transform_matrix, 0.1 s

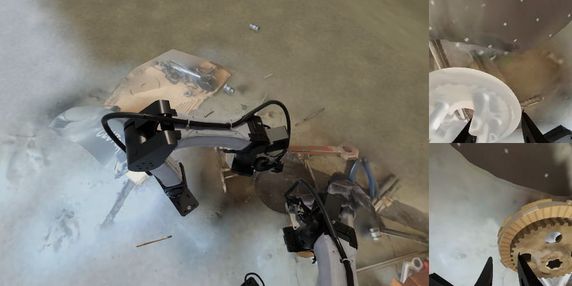R 197 -131 44, -4 0 -100, 86 -50 -4, 26. L 216 136 76, 0 0 -100, -79 -62 0, 47. Camera 0 0 812, 24 32 -92, 79 -61 0
right matrix: 0.503 0.864 -0.039 0.197 0.864 -0.503 0.004 -0.131 -0.016 -0.036 -0.999 0.044; gripper: 0.026
left matrix: 0.616 -0.788 -0.004 0.216 -0.788 -0.616 0.000 0.136 -0.003 0.003 -1.000 0.076; gripper: 0.047

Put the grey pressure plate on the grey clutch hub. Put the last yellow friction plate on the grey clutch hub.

right matrix: 0.503 0.864 -0.036 0.199 0.864 -0.503 0.006 -0.133 -0.013 -0.034 -0.999 0.056
left gripper: 0.030
